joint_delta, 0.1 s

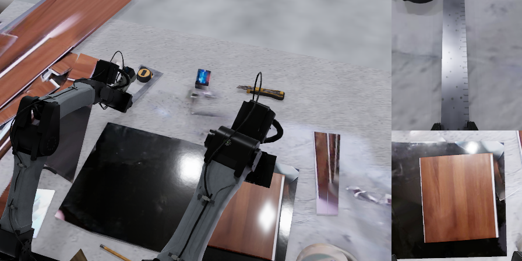R joints -12 77 99 -84 -6 -11, 274 -272 314, 46 0 -89, 0 -100 0, 92. L joints -3 139 110 -25 6 8, 600 183 34, 57 -14 -81, -22 -97 1, 23. Camera -194 -309 1035, 59 18 -79, 29 -96 0

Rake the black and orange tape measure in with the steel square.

L500408369543497496477
